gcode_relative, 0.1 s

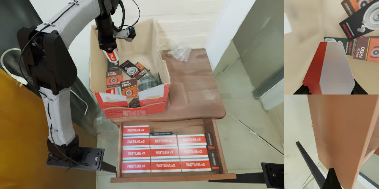R -78 -105 -42, 63 2 -78, 77 8 63, 0. L 455 322 153, 23 13 -96, -94 -21 -26, 57. Camera -56 113 649, 48 8 -87, 9 -100 -4

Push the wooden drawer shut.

T1 G91 G1 X7.5 Y3.2 Z1.9 A0.6 B0.4 C0.2 S0.3
T2 G91 G1 X-1.6 Y0.2 Z-4.6 A0.0 B0.3 C0.1 S34.7
